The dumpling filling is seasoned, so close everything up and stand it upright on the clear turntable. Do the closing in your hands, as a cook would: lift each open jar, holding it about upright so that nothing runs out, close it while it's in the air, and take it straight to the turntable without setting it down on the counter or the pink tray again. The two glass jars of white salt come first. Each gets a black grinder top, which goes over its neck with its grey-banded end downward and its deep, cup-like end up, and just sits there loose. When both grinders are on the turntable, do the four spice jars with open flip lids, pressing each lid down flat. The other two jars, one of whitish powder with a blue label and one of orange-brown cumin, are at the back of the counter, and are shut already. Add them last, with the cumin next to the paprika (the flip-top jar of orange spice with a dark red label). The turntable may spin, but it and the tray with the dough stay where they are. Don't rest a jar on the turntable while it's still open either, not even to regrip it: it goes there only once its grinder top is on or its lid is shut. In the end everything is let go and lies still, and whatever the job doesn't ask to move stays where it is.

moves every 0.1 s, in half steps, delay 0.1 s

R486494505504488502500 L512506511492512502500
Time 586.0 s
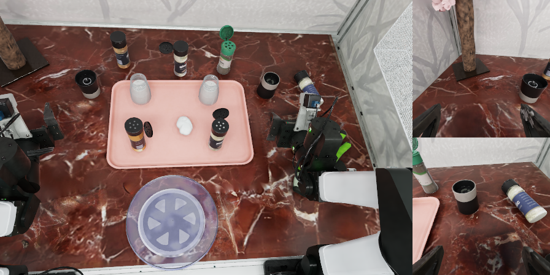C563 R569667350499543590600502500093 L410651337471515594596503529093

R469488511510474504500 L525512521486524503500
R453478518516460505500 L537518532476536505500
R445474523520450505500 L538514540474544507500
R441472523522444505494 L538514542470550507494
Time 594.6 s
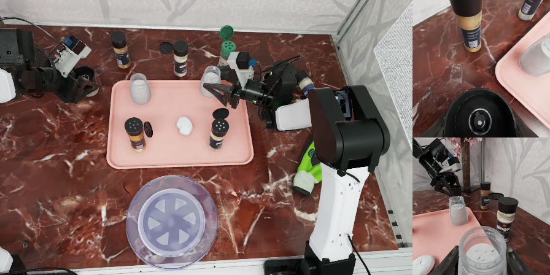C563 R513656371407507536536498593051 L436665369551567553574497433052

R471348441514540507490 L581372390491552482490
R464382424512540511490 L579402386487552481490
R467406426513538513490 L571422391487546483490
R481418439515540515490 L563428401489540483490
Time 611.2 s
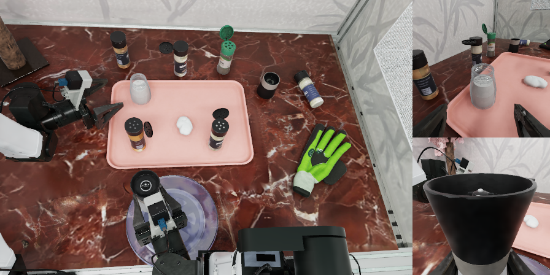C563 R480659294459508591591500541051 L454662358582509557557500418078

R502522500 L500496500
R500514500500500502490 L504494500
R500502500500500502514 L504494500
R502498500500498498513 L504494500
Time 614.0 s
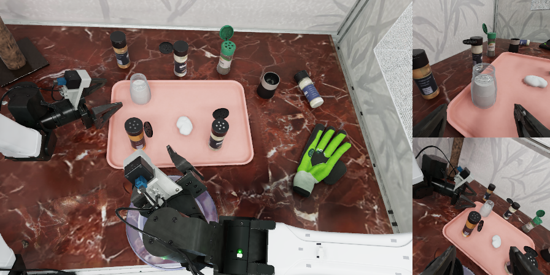C563 R485628301458531585576461552063 L454662358582509557557500418078

R522542537482484447500
R530552543481484443505
R534564544477482439505
R527558531478484447500
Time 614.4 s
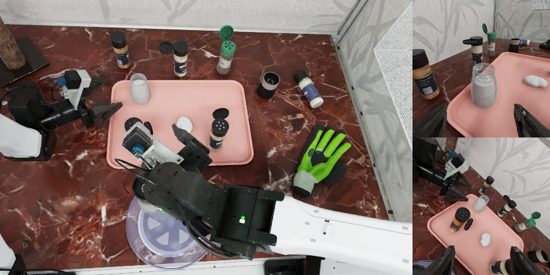C563 R488628311462543582567451556067 L454662358582509557557500418078

R534552540476486449500
R540554540473484445500
R533552528474484453500
R544552534472484451500
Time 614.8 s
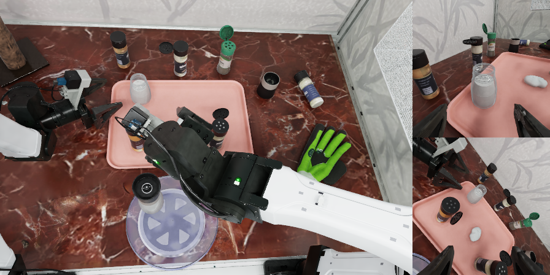C563 R492631321470555578556444561068 L454662358582509557557500418078

R549558532470482447500
R541552524472482455500
R551552530470484453506
R555554529466480450506
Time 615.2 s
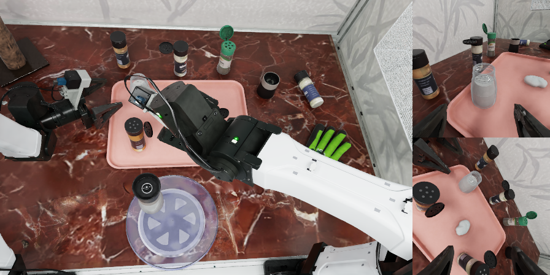C563 R497633331478565573544440567069 L454662358582509557557500418078

R545548522468482456500
R555552527466482454500
R561554523464480452500
R555552517466480456500
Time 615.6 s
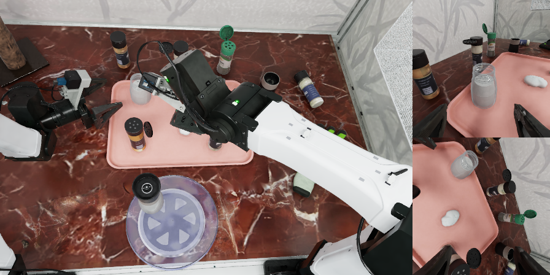C563 R502636341486573567532439573074 L454662358582509557557500418078

R563552519464480456505
R567554519460478456505
R561550515462478460500
R569552515460478460500
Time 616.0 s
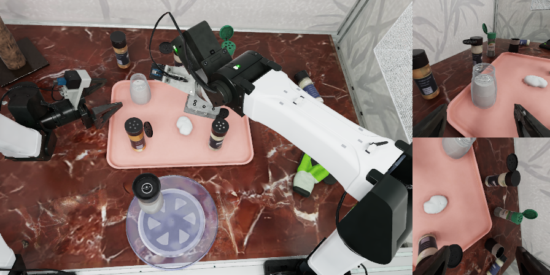C563 R509638351495580560518442579078 L454662358582509557557500418078

R572556511458478458500
R566552509458478462500
R574558507458478462500
R578562502454476460500
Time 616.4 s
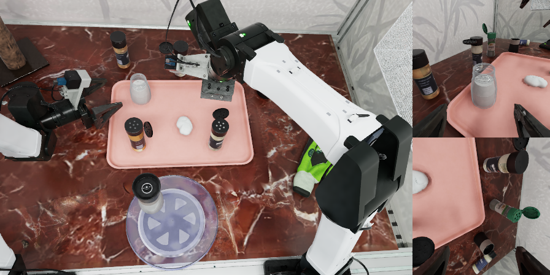C563 R518641360505585552505448585078 L454662358582509557557500418078

R574560495456478462500
R576562494454478462500
R583566488454478462500
R583562486454478462500
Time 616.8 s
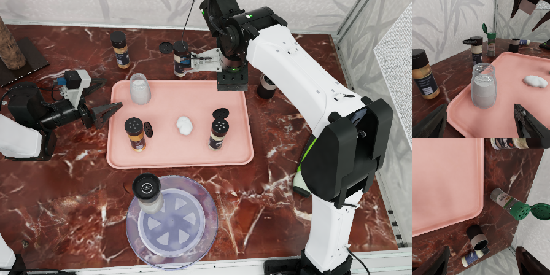C563 R528647368514589544492457590078 L454662358582509557557500418078

R589562484454478462500
R589562484452478462500
R583560480452478464500
R581560480454480466500
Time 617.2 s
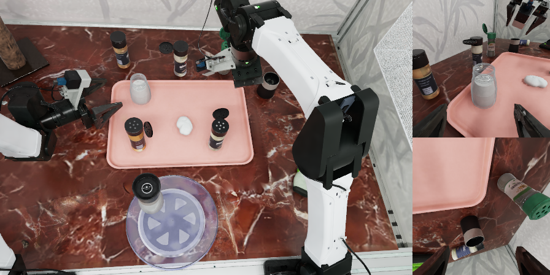C563 R539653374524590536480468593078 L454662358582509557557500418078

R575558474453480468500
R567554471455482472500
R559548471459484476500
R546540464463486480500
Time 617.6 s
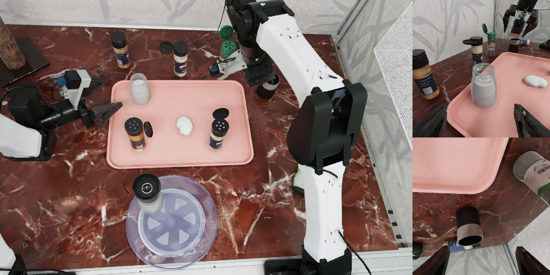C563 R548658379532590530471480594078 L454662358582509557557500418078

R538536462465490484500
R530534461467492486500
R528536463469494489500
R530540459469494489500
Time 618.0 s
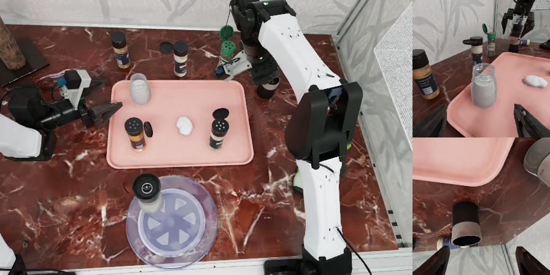C563 R551660381535589528467484593078 L454662358582509557557500418078

R530540459468496491500
R528538461468496491500
R526538463470496491500
R524536459470496493500
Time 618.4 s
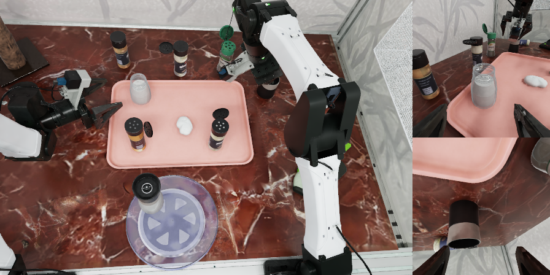C563 R554662382536589527466486593078 L454662358582509557557500418078

R520530453470496493500
R516528453470498493500
R514528453472498493500
R514528453472498493500
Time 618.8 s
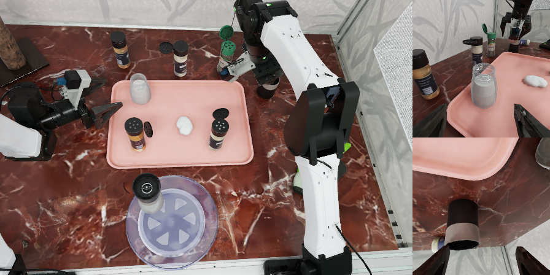C563 R555663383537589526465487593078 L454662358582509557557500418078

R514528451472498493500
R514528453472498495500
R512526457474498495500
R510520464480500495500
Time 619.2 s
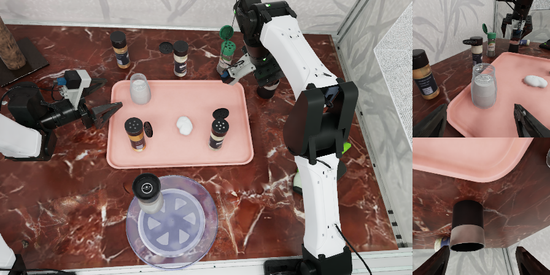C563 R555665381538590522464492593078 L454662358582509557557500418078

R505510474486500497500
R503502486492500500500
R500498494
R498496500
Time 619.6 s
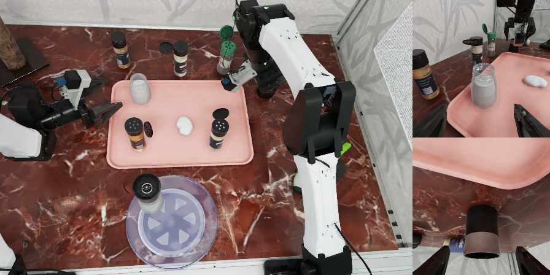C563 R557667377540590515464501593078 L454662358582509557557500418078

R496494504
R496494506
R498494508
R498496506
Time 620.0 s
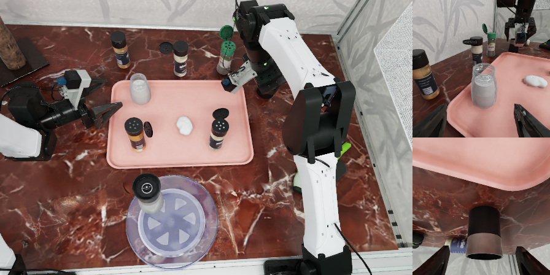C563 R557667376540591514464501593078 L454662358582509557557500418078

hold
hold
hold
R509526512506500502500
R517550525510498504500
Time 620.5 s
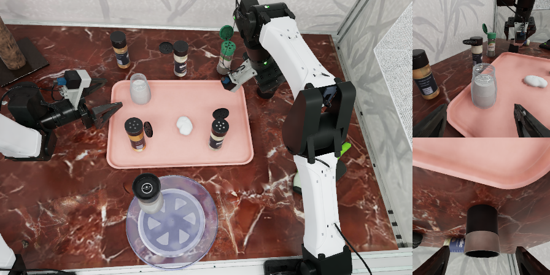C563 R556667377539591515464500593078 L454662358582509557557500418078

R527568519506500502500
R527556521508500502500
R515516523510500500460
R503494514508498500460
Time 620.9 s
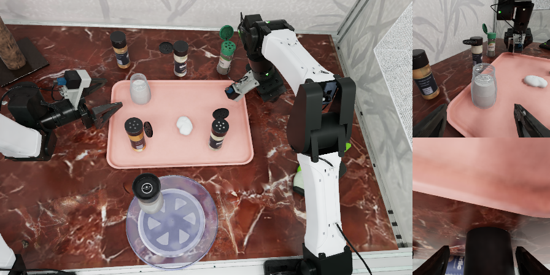C563 R561678377539591512465503594069 L454662358582509557557500418078

R498486510506498500460
R498486508504498500460
R498486508506498500460
R496486508506498500460
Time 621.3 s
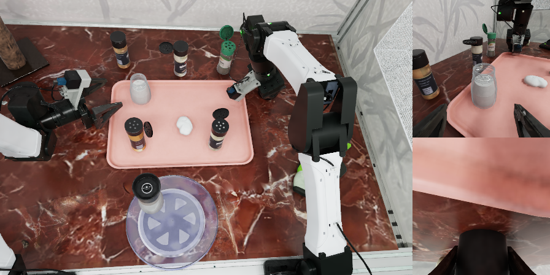C563 R562679377539591513465502594053 L454662358582509557557500418078

R498486504504498500490
R498484498502498498490
R502452494500500498490
R503418488498500498490
R498396492500500502490
R492394494502502506490
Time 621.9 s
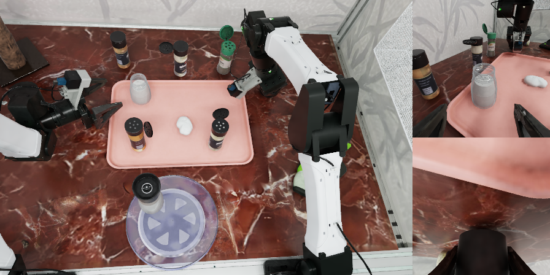C563 R562673378539591514465501593053 L454662358582509557557500418078

R484422493503508518490
R476450495507514530490
R476486491506520540490
R480496491508522548490
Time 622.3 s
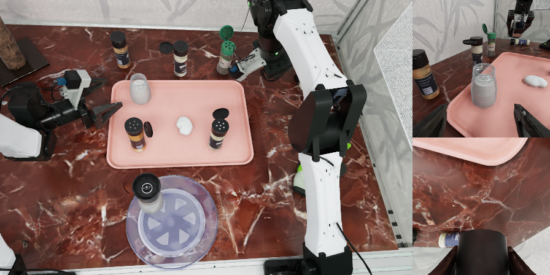C563 R559661380531593518467493594053 L454662358582509557557500418078

R484486495514526553490
R480460509525528555490
R473446517531528558490
R469446519533528560490
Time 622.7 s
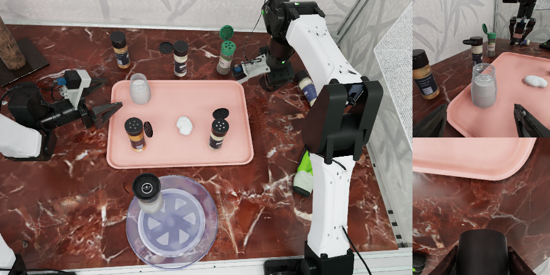C563 R559666376512598513481490598053 L454662358582509557557500418078

R467454518531526560490
R471458521529526559490
R471458523529526561490
R471454521529526561490
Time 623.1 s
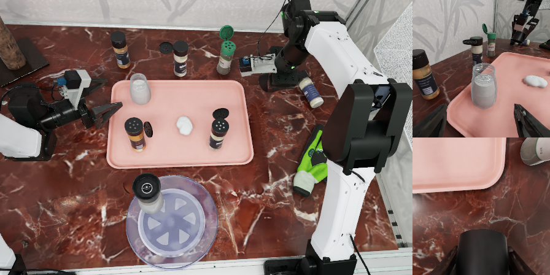C563 R558666375490598519498480598053 L454662358582509557557500418078

R471448521529526561490
R471444521529526561490
R471440523531524564490
R473440521531524564490
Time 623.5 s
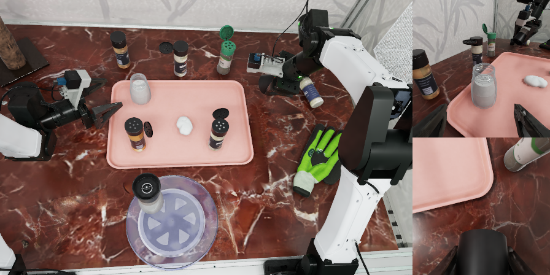C563 R557667373469591527518478596053 L454662358582509557557500418078

R475438521531522564490
R477434521531522564490
R477430521531520564490
R479428519531520564490
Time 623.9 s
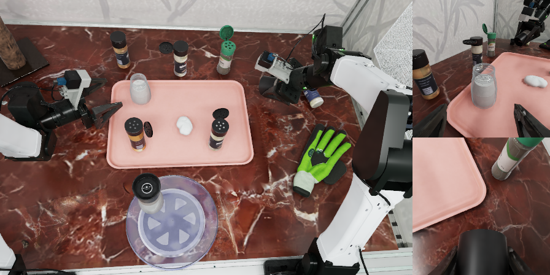C563 R556667371451579537537480591053 L454662358582509557557500418078

R481426517533518564490
R485424517533518564490
R489428516533516564490
R491430514531514562490
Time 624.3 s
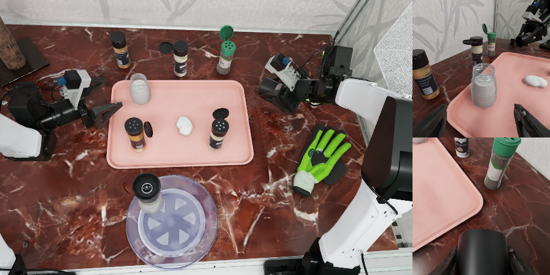C563 R556667370438562548553488584053 L454662358582509557557500418078

R496450510530512553490
R496462508528508543490
R495464512525504531490
R493478512519500519490
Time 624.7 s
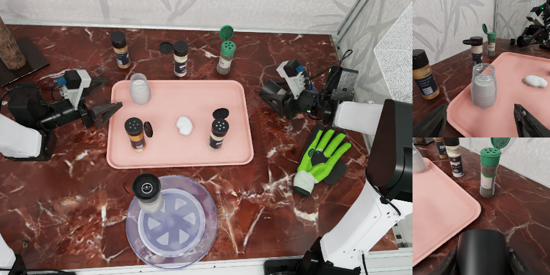C563 R556668369431545557563497578053 L454662358582509557557500418078

R494488510514498511490
R494498504510498506490
R496502500508498504490
R496504498508498504490
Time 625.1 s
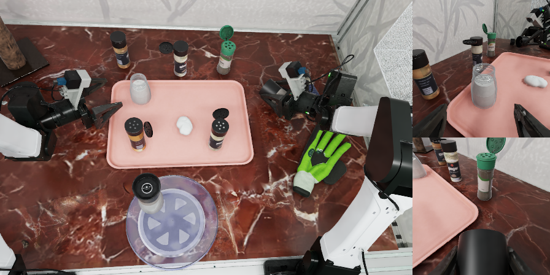C563 R556669370430540559564498577053 L454662358582509557557500418078

R496502498506498504490
R496502500506498502490
R496502500506498502490
R496500500508498502490
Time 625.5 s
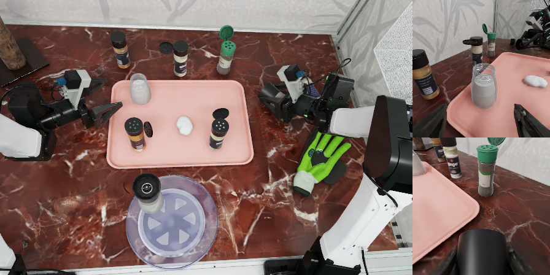C563 R556672370430541559564499577053 L454662358582509557557500418078

R498496500508498502490
R498490502508498502490
R498486502510498502490
R498486502510498502490
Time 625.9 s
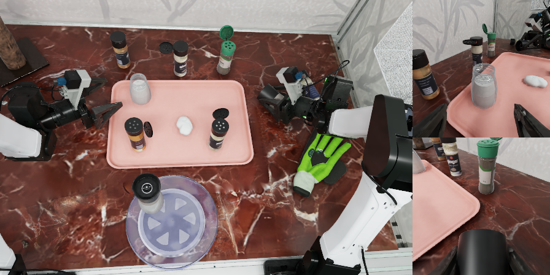C563 R556673369430541559564500577053 L454662358582509557557500418078

R498486502510498502490
R496488502508498502490
R496488502506498502490
R498492502
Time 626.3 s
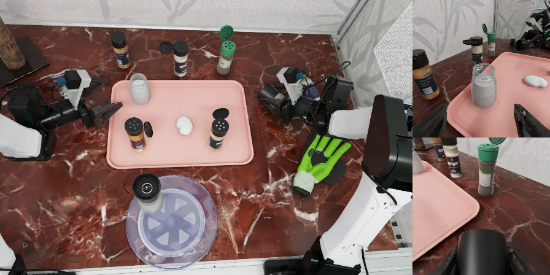C563 R556672370430539560564497577053 L454662358582509557557500418078

R498496500
hold
hold
hold
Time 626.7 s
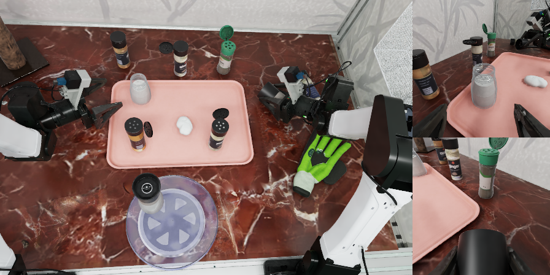C563 R556671370429538560563497577053 L454662358582509557557500418078

R494496510502496498490 L525504517
R487492521506494498490 L548508536498502500500
R485490525508492496490 L552510542
R493512516504496498490 L566532541492504500500
R496532502500498498490 L566552537484504499500
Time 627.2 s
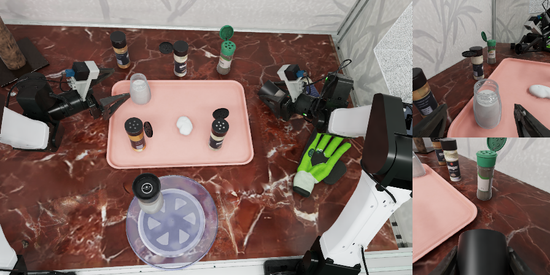C563 R556671372429537560563496578053 L460658363583505555554506416078

R496536496 L553554531482502499500
R496532496498498500490 L549550524484504499500
R496520498 L545544520486504499500
R496504500500498498514 L527544513486502499500
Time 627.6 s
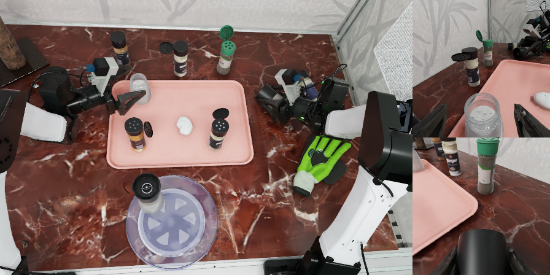C563 R556676371428538559563498578053 L469660368586506551551506414078

R496498500500500498514 L510544502486498499500
R496502498498500498514 L498542496486496499500
R494508496496498500500 L498542496486496499500
R505494480496496498500 L500542494486498499500
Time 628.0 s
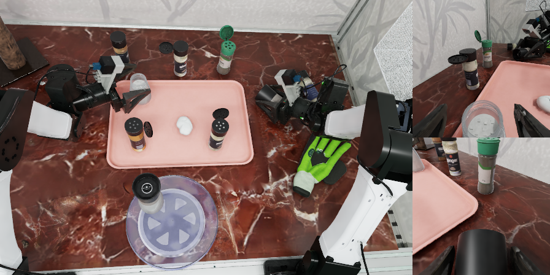C563 R556676371428537559563497578066 L471660369586506550550506414078

R512480465494494498500 L500540494486498499500
R530464451492496498500 L500542494486498499500
R547444446494498498500 L500542494486498499500
R542446456496498496500 L500536494488498501500
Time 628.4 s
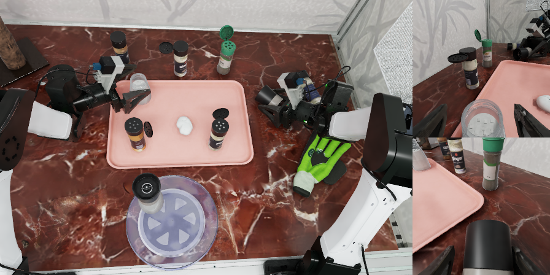C563 R558674367427539557562500579066 L471662369586506550550505414078

R530452467489502485500 L500524496492498502500
R515458475479504475500 L500508500
R501462488470504465500
R496462500466502454500
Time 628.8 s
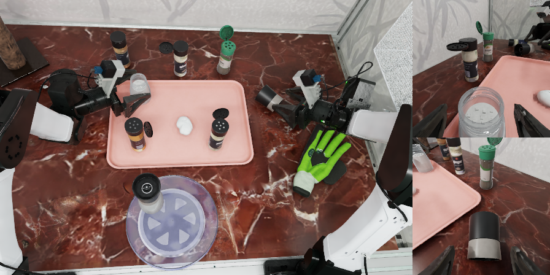C563 R564667363431545557564500577066 L471665368585509551552501414078

R490482500458500452500
R491504488450500452500
R497508480446502451509
R501510478444504449509
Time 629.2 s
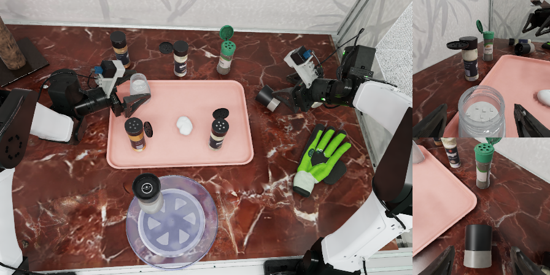C563 R562659367442564550563497578068 L471666368585509552552501414078

R503514474442504449511
R504514468442504449507
R506510464442504447510
R510506460444504447506
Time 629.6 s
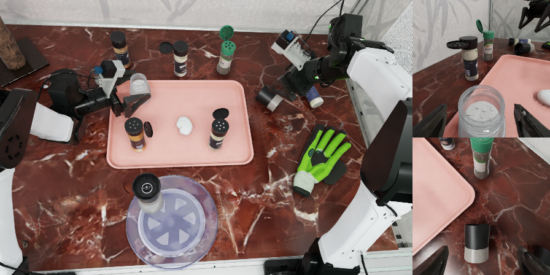C563 R560656370458583536563498578083 L471666368585509551552500414078

R510502456445504445506
R512500453445504445500
R510504456451504446500
R508506460455504446500
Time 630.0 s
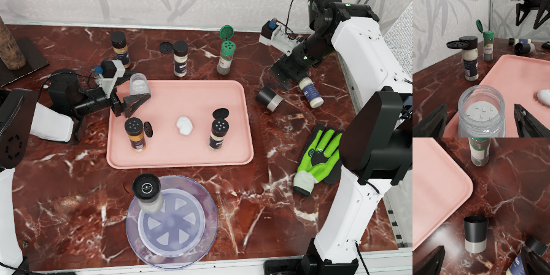C563 R559654372478595522563497577090 L471666368585509551552500414078

R508528464464504456500
R509542468472504465500
R513550469477502473500
R513544481483502479500
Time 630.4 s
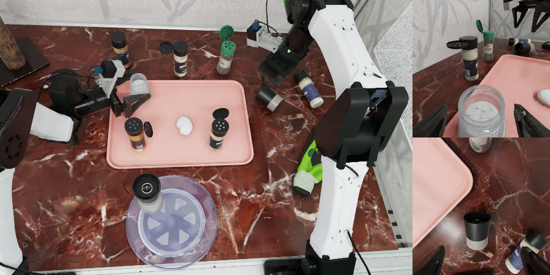C563 R557657372494599511563495577090 L471666368585509551552500414078

R509536484487500483500
R507532482489500487500
R505528482488498491500
R505528480488498493500
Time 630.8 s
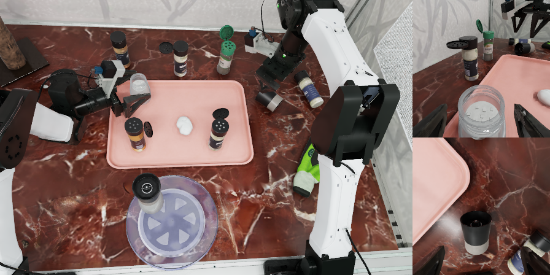C563 R557661372498600508564496576090 L471666368585509551552501414078

R503524482490498494500
R503528480490498494500
R503528480490498496500
R503518484492498496500
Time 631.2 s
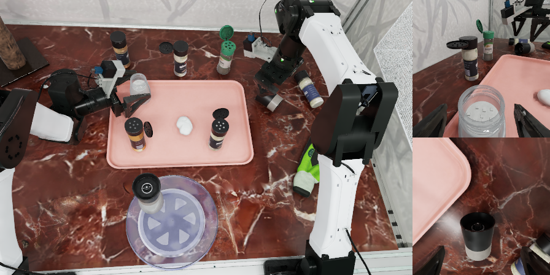C563 R558665371498600506564497576090 L471666368585509551552501414078

R503508486494498496500
R503502486494498496500
R503502484492498496500
R503500484492498496500
